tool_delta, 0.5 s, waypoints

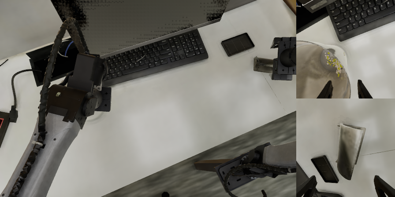R 432 679 337, 3 94 34, -2 34 -94, 92. L -151 617 190, -6 93 35, 100 8 -4, 41. Camera 761, 0 96 29, 100 0 0

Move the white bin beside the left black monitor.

R519506492519502508501 L500503510500501501499
